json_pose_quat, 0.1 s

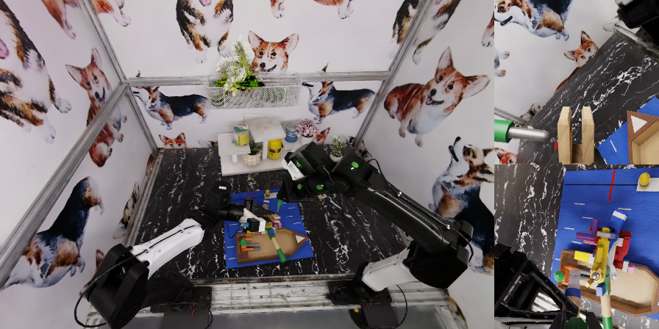R 220 -40 298, 30 47 -83, 24 -88 -41, 12. L 187 -3 232, -4 -98 -21, -69 18 -70, 19. Camera -145 74 863, 66 -1 -75, -3 -100 -2
{"right": {"position": [0.220, -0.040, 0.298], "rotation": [0.231, -0.953, -0.081, -0.178], "gripper": 0.012}, "left": {"position": [0.187, -0.003, 0.232], "rotation": [0.248, 0.276, -0.726, 0.580], "gripper": 0.019}}

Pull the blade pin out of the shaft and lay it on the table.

{"right": {"position": [0.205, -0.031, 0.289], "rotation": [0.260, -0.946, -0.135, -0.137], "gripper": 0.000}, "left": {"position": [0.192, -0.004, 0.234], "rotation": [0.238, 0.278, -0.722, 0.587], "gripper": 0.000}}
